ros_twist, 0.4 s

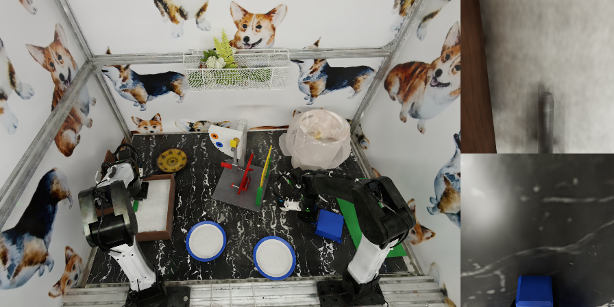R 254 -234 14, -8 -19 -98, 91 -41 0, 17. L 346 440 56, 11 22 -97, 3 -98 -22, 25. Camera -128 69 894, 63 -1 -77, -3 -100 -1

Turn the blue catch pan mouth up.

right_twist: {linear: {x: -0.001, y: -0.001, z: 0.016}, angular: {x: 0.00, y: 0.01, z: 0.00}}
right_gripper: {position: 0.000}
left_twist: {linear: {x: 0.000, y: 0.000, z: 0.000}, angular: {x: 0.00, y: 0.00, z: 0.00}}
left_gripper: {position: 0.025}
